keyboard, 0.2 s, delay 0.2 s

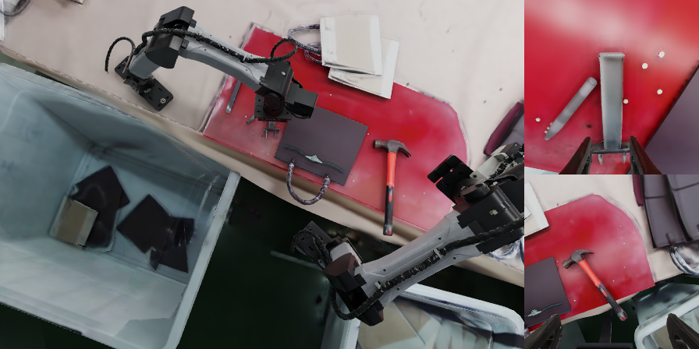R 413 709 100, 31 88 35, 73 1 -69, 93. L 28 958 328, -2 100 1, 100 2 -5, 36. Camera 990, 0 99 16, 100 0 0

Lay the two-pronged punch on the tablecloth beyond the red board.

L> f6 x1
